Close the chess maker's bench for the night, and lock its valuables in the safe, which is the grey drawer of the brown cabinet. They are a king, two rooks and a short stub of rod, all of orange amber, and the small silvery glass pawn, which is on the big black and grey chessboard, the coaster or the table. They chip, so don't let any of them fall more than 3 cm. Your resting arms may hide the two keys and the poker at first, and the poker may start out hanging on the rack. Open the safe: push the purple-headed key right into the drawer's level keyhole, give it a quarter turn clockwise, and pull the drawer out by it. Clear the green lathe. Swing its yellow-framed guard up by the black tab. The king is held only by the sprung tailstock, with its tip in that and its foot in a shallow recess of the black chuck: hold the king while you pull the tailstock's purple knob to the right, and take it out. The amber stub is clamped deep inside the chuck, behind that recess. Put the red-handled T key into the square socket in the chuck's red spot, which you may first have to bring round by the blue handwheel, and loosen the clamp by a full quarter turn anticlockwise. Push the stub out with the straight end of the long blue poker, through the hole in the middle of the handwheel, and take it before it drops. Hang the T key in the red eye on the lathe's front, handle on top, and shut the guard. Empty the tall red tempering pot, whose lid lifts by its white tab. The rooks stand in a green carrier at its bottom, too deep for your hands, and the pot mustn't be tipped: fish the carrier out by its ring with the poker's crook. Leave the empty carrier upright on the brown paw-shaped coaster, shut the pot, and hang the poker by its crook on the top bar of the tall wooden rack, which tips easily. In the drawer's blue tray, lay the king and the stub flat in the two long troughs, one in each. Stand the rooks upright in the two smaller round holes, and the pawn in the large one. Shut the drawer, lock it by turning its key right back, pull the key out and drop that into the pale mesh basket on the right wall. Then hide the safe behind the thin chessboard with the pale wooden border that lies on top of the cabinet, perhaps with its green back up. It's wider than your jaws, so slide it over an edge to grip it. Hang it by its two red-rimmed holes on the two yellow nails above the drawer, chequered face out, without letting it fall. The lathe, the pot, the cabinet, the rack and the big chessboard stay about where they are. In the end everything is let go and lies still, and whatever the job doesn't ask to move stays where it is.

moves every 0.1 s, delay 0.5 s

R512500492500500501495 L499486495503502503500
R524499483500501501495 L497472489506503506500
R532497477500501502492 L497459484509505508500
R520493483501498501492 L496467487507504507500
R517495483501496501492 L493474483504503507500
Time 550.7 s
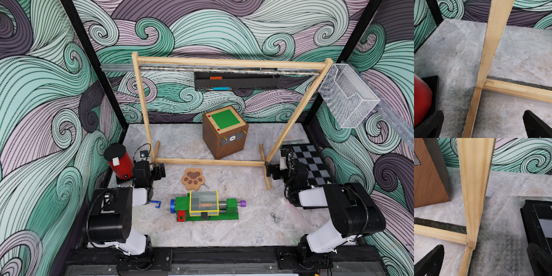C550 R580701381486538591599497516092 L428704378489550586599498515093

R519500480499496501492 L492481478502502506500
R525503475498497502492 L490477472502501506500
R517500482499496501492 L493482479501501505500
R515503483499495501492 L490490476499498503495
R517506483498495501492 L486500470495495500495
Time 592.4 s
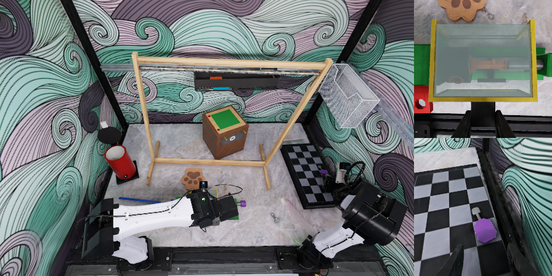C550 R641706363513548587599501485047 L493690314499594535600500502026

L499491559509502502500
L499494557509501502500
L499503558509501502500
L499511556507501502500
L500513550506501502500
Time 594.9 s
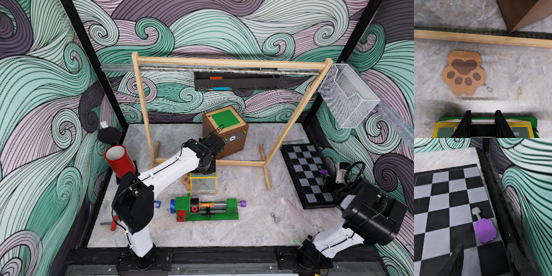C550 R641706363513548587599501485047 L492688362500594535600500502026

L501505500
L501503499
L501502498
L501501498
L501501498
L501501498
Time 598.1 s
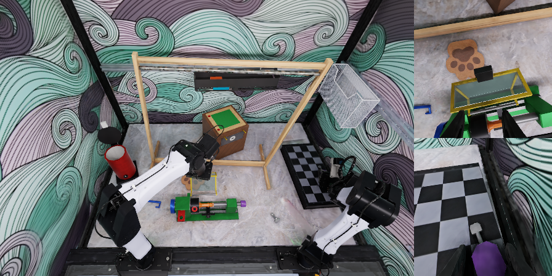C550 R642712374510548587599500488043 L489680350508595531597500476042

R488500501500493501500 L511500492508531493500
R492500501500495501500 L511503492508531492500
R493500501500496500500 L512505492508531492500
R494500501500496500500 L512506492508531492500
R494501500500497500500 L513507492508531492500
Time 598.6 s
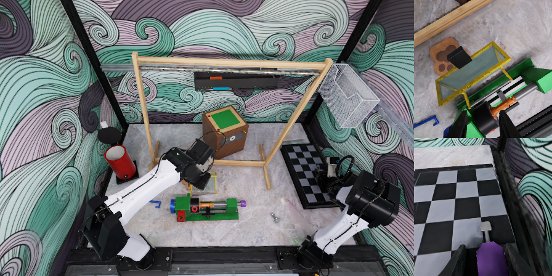C550 R638713375502548588600500497043 L490680342521594526582497443035

R495501500499497501460 L513509492508531491500
R496501500499498501460 L512510491508531491500
R497501500499499501472 L512505497508523491500
R498501499499500500472 L512503498508522491500
R499501499500500500472 L512502499508521491500
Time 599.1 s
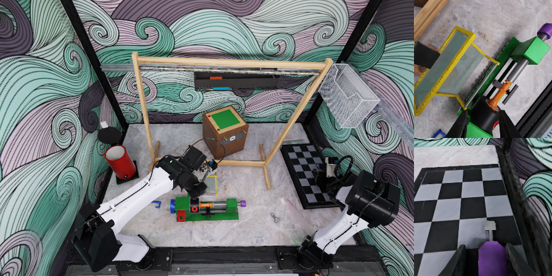C550 R636713375500548588600500500043 L490685335532593518558496418035

L511504498507520491500
L510501500506515492500
L510500501506513492500
L510499501506513492500
L509501500506513493500
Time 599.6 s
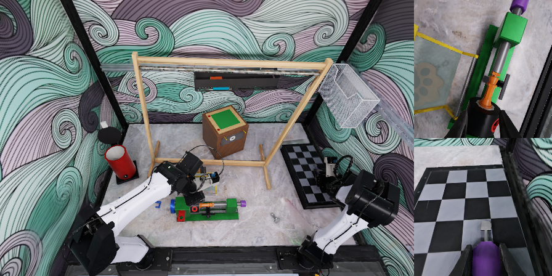C550 R635712375497548588600500503029 L491690330539592508529496404035

L509502500505513493500
L509502500505512493500
L509501501505511493500
L509500503504508493500
L509498505504505493500
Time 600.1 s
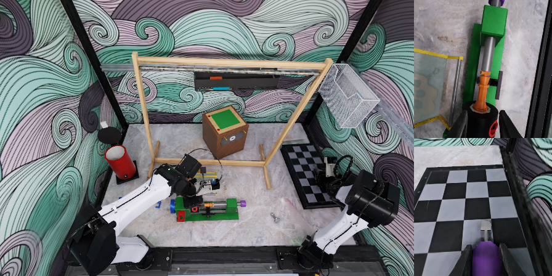C550 R635712375497548588600500503029 L491693327542591503515496401035

L508498506504504494500
L508498506503503494500
L508498506503502494500
L507498505503502495500
L505499503502501497500
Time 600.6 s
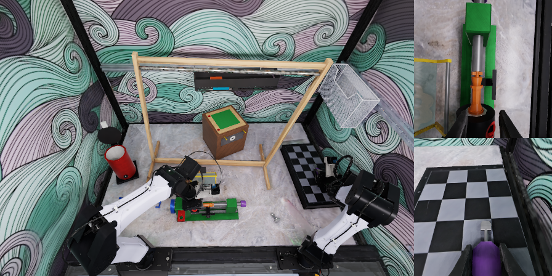C550 R635712375497548588600500503029 L492694325543590500505497400035

L503499502
hold
hold
hold
hold
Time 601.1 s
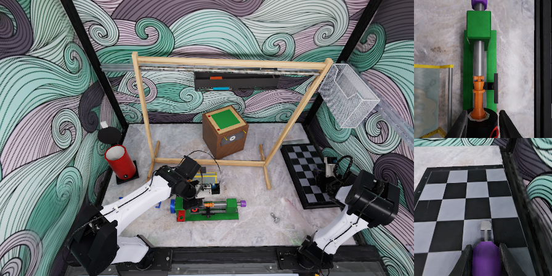C550 R635712375498548588600500503029 L493694326547588501502500400035

R496488499
R493475499
R483472489498500506490
R475473482497501510490
R476486482496501511490
R468497483496499512490
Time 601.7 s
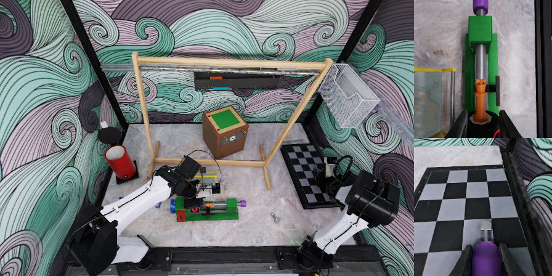C550 R635712375497548588600500503029 L494694327548588501502500400035

R463500485498497511490
R456498483499495510490
R468493490502496506490
R469487495505495503490
R465486498506495501490
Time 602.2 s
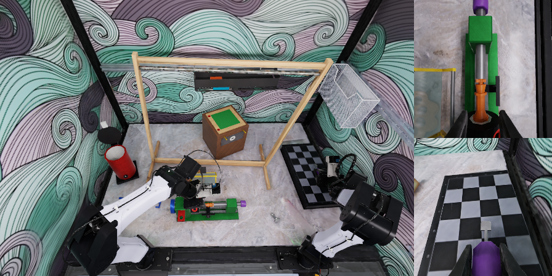C550 R629704369496550587600506502029 L494694327548588501502500400035

R458483498509493499490
R471481502509495497490
R475481504510497496490
R473480504510498495490
R465479502511496494490
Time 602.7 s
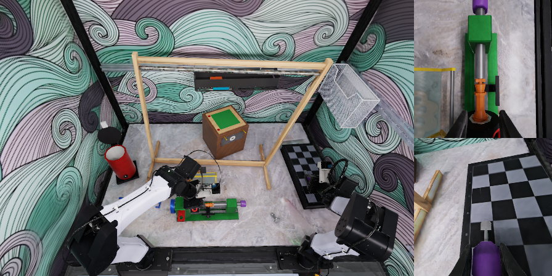C550 R614706362486551585598517506029 L494694326548588501502500400035

R477479504510499495490
R479479505511500495490
R475480505511500496490
R466479503512498496490
R478478505511500496490
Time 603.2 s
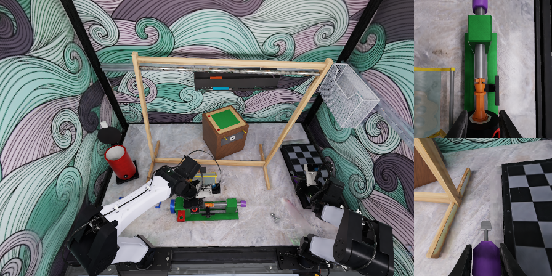C550 R597704360476546585597515519029 L494694326548588501502500400035

R480476509511501496490
R477476512510502497490
R466476512510499497490
R478477512509502498490
R482476521508504498490
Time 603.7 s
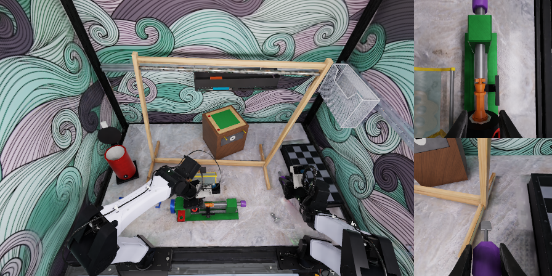C550 R580701358468540586595509531029 L494694326548588501502500400035

R480473529507504498490
R470468534507502498490
R479468529508503499490
R481471531506504500490
R480477534502504500490
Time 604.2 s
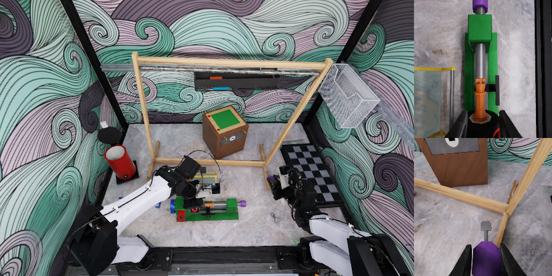C550 R569699358464539585593504537029 L494694326548588501502500400035

R473478539500502499490
R479479531
R480482529500502499490
R478485529498502499490
R471483535498501499490
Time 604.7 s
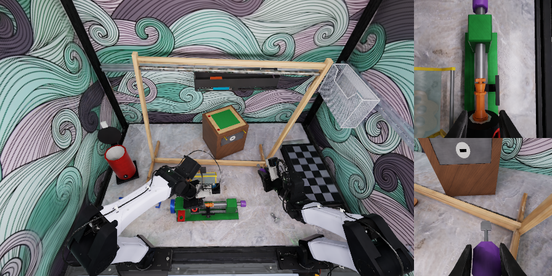C550 R558695366463540584592500540029 L494694326548588501502500400035

R477484528
R480486527499502499490
R483488526499502499490
R481486528499502499490
R482486525
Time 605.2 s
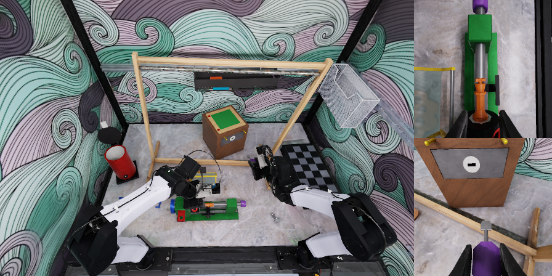C550 R546691378462544581590500543029 L494694326548588501502500400035

R487488519500502500490
R490490517
R493490516
R493489517503502501490
R493487516503502501490
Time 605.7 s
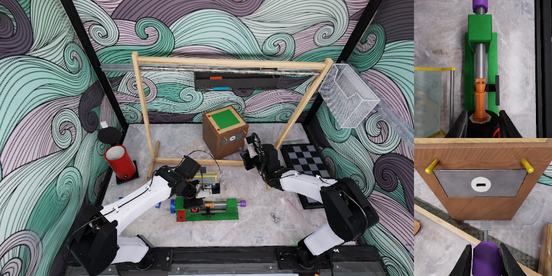C550 R539689387461548579590500544029 L494694326548588501502500400035

R493486517504502501490
R492485517504502501490
R492486517504502501490
R494487514504502501490
R496487511504502501490
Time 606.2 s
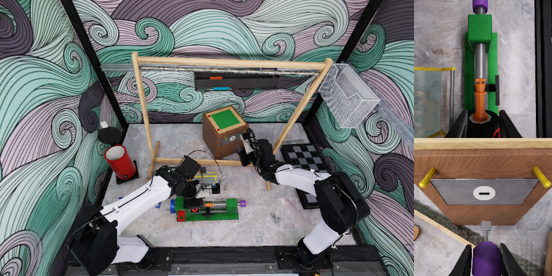C550 R537690390462551577590500544029 L494694326548588501502500400035

R496487509504502501490
R496487509504502501490
R496487509504502501490
R496486509504502501490
R497488507504502501490
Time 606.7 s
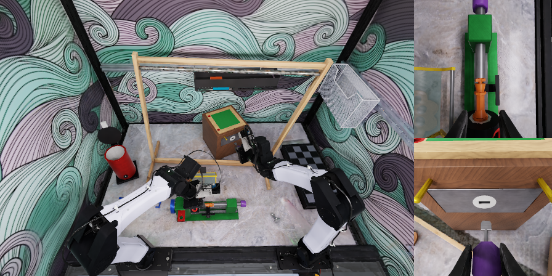C550 R535690393462551577590500544029 L494694326548588501502500400035

R499492504503502501490
R500497502
R500497502
R499497502
R499498501
R499498501
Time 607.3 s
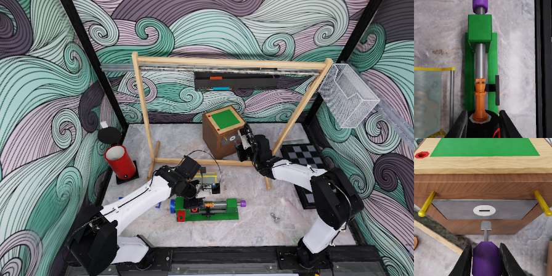C550 R534687395462549579590499543029 L494694326548588501502500400035

hold
hold
hold
hold
R498501502501499501490
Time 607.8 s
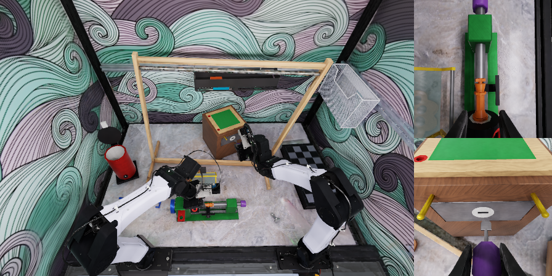C550 R534687395463548580591499542029 L494694326548588501502500400035

R496501503502499502490
R495502505504499502490
R494501505505499503490
R495501503504499502490
R497501500
R499502498
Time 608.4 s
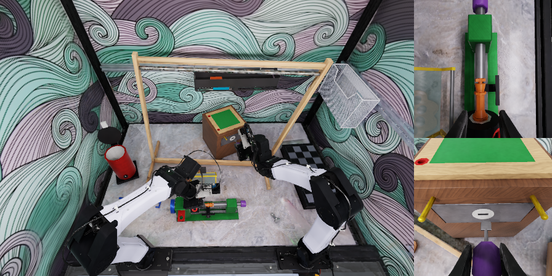C550 R534686396463547580591499542029 L494694326548588501502500400035

R499502498
R499502498
R499502498
R500502498
R500502498
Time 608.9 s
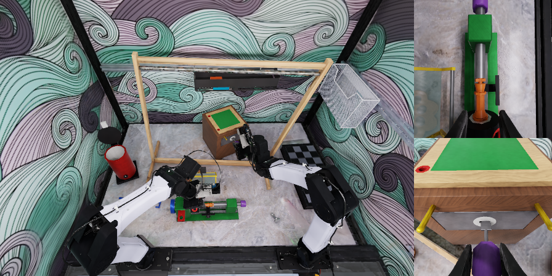C550 R533686398462543582591500542029 L494694326548588501502500400035

R500503499
R500503499
R500503499
R500503499
R500503499
R501504499
R501505499
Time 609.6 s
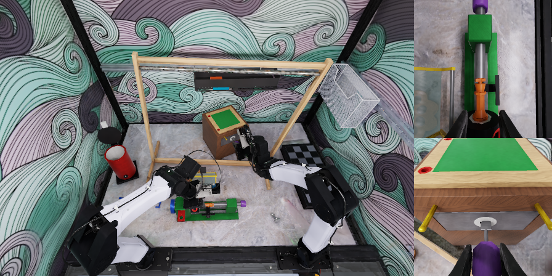C550 R532686398462541583591500542029 L494694326548588501502500400035

R501505499
R501503500
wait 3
R501499500
R502498500
R501498500
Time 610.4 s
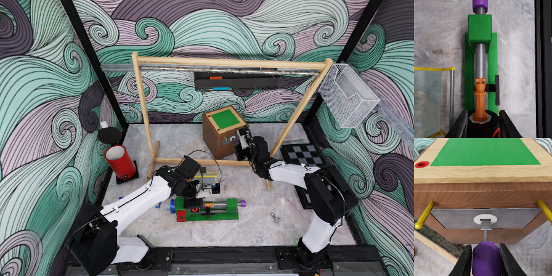C550 R532687398462542582591500542029 L494694326548588501502500400035

R501498500
R501498500
R501498500
R501498500
R501498500
R501498500
R501498500
R501498500
R501498501
R501497501
R501496501
R500496501
R499495503
R498494505
R496493507
R495493508
R496497506
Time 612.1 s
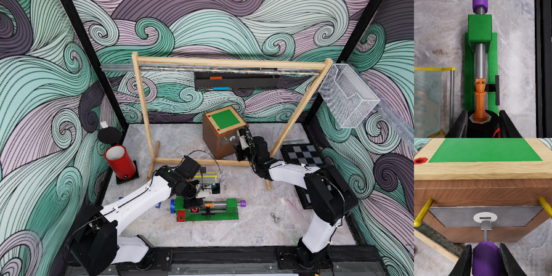C550 R533688397462543582591500542029 L494694326548588501502500400035

R498498506
R498498506
R498498505
R497498505
R497498505
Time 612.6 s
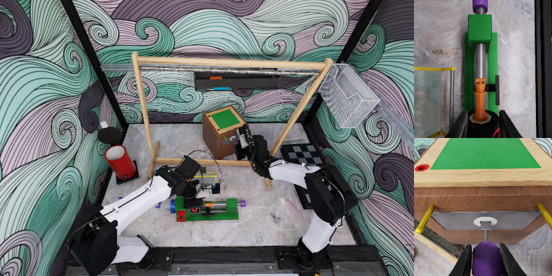C550 R532687398462543582591500542029 L494694326548588501502500400035

R497498505
R498498503
R499498502
R500498501
R500498501
R499498501
R499498501
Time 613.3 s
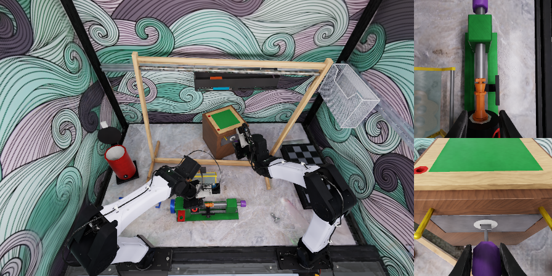C550 R532687399462543582591500542029 L494694326548588501502500400035

hold
hold
hold
hold
hold
hold
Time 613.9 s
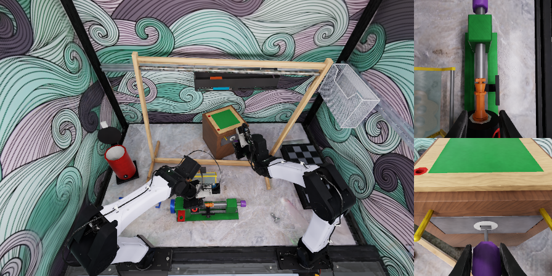C550 R532687399462543582591500542029 L494694326548588501502500400035

R498499504
R497500507
R497500506
R497500506500499500490
R497501506
R496501506
R498501504
R498501504
R497501504
R498500504
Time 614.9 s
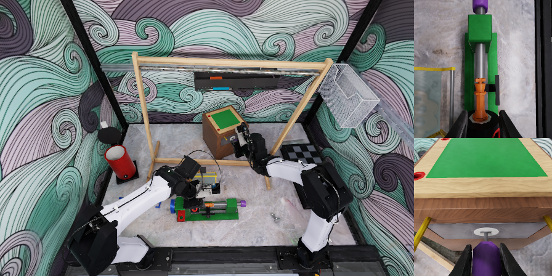C550 R530687402461542582590500543029 L494694326548588501502500400035

R498501504497499505490
R498500503494498510490
R498500503492498515490
R498500502491499517490
R498500502491499519490
R498500502491500519490
R498500502491500520490
R498500502491500520490
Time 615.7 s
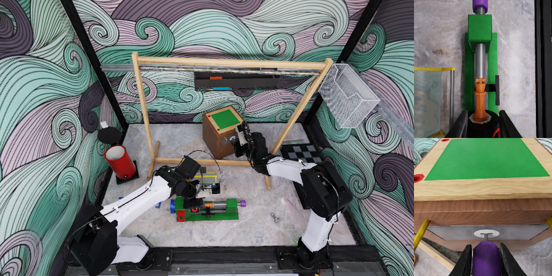C550 R530687402459542581590505544029 L494694326548588501502500400035

R498500501491500520490
R498500501492500520490
R497500501492500520490
R497500501492500520490
R497500501493500520490
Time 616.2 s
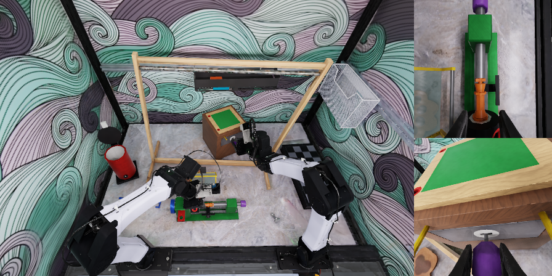C550 R530687402448541575585531542029 L494694326548588501502500400035

R498500501493500520490
R499500502493501520490
R499500502493501520490
R499500501493501520490
R499500501493501520490
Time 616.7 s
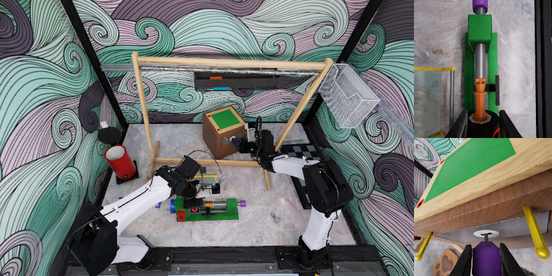C550 R530687402440538570577552537029 L494694326548588501502500400035

R499499501493501519490
R499499501493501519490
R499499501496501514490
R498499501498502509490
R498499501500502505490
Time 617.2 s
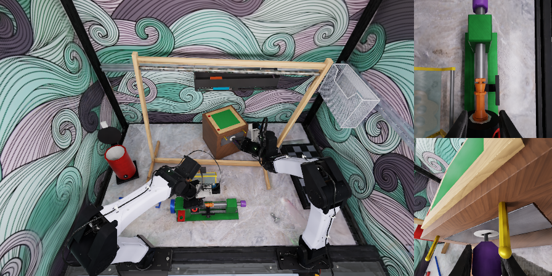C550 R530687402432530567562573530029 L494694326548588501502500400035

R498499502501502502490
R498499502
R498499502
R498499502
R498499501
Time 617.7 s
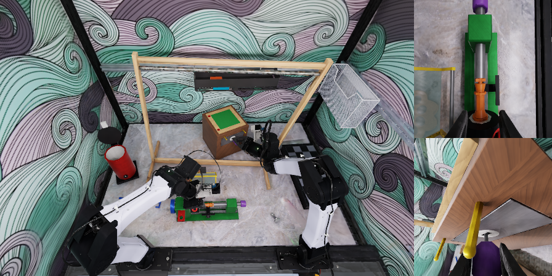C550 R530687402427523564548584524029 L494694326548588501502500400035

R498499502
R498499502
R498499502
R498499501
R498499502
R498499502
R498499501
R499499502
R498499502
R499499502502502501522
R499499502502502501522
R498499501502502501519
R499506499
R499511498496501499500
R500513497495500498500
R500513497499501492500
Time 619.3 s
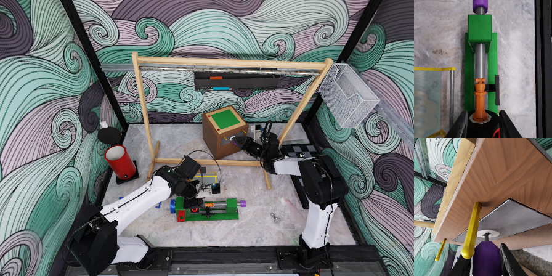C550 R530685402427520565546585526049 L494694326548588501502500400035

R500512496503502485500
R500510496508503480500
R501506496511503477500
R504501496513503475500
R506497496514504474500
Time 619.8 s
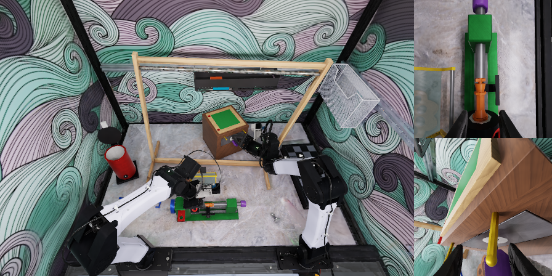C550 R530684403428518567546584527049 L494694326548588501502500400035

R507494495515504474500
R506495495515503475500
R507497495515503475500
R507498496515503474500
R507496496515503474500
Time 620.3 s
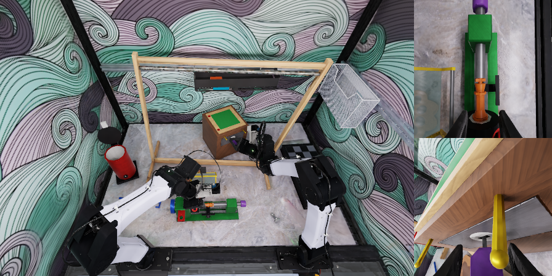C550 R529689403435527571564569532049 L494694326548588501502500400035

R507493496516503475500
R507492496516502475500
R507492496516502475500
R507489498518502476500
R506487498518501476500
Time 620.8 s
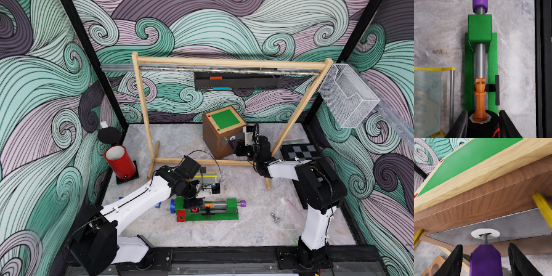C550 R529690402447532578583538541049 L494694326548588501502500400035

R506487498519501476500
R506487499519501476500
R506489498518501476500
R505491499518500476500
R505494498517500476500
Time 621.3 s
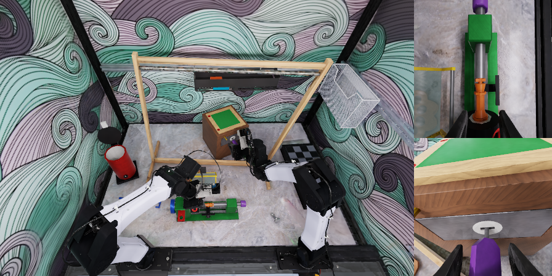C550 R530692402456533583589509544049 L494694326548588501502500400035

R505497498516500476500
R505500498515500475500
R505501498515500475500
R504500499511500482500
R503500498507500489500
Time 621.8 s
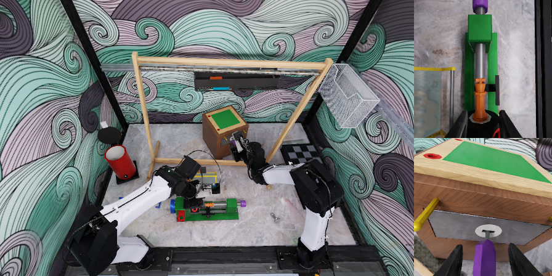C550 R530689402464526590587475542049 L494694326548588501502500400035

R503499498504500494500
R502500498502500496500
R502502497
R502503497
R501503497
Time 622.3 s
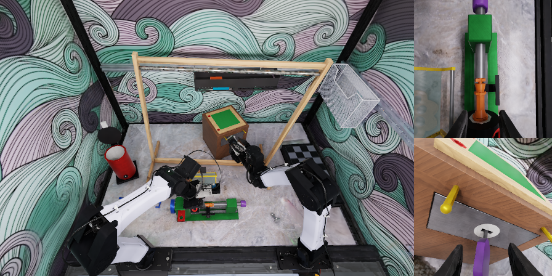C550 R531688402469520593576447537049 L494694326548588501502500400035

hold
hold
hold
hold
R500499500505502499474
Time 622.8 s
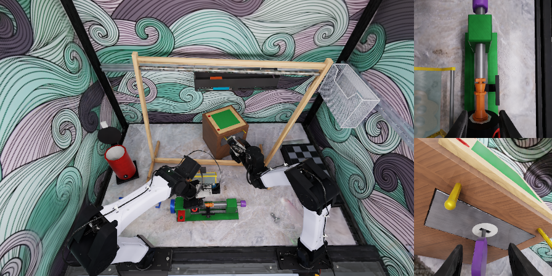C550 R532688402470519593574443535049 L494694326548588501502500400035

R499499499510504497474
R499500499514506495486
R500502498516507494500
R502498500513506496500
R504492501509505499500
R504490502506503500500
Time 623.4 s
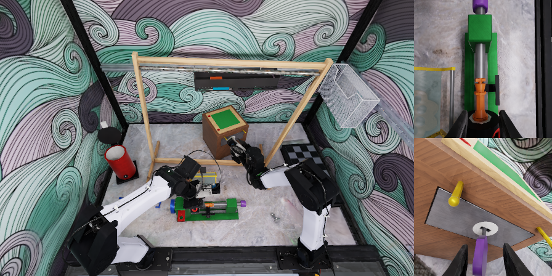C550 R532688401470517594574441534031 L494694326548588501502500400035

R503493502503502500500
R501498501501501500476
R501500501500501500476
R501500501500500500492
R501500501500500500493
